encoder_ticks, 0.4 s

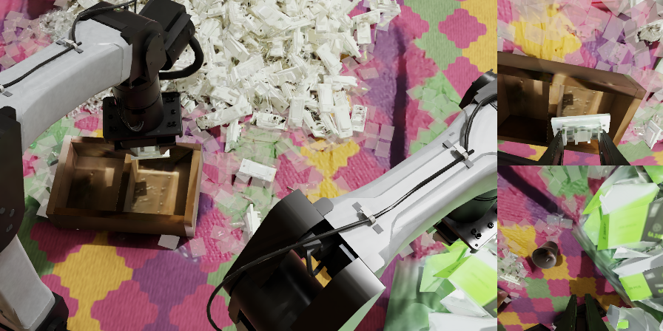R joints -36 98 92 -85 0 -1, 245 -313 182, -2 1 -100, -57 -82 0, 9. L joints -10 97 73 -66 -2 -33, 295 85 102, -1 4 -100, 39 -92 -4, 34. Camera -86 -175 870, 45 13 -88, 28 -96 0
1636,3169,3098,1082,2044,2032,9,1933,3155,2875,1296,2023,1667,34

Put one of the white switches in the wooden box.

1636,3169,3098,1082,2044,2032,8,2119,3092,2786,1327,2045,1978,0
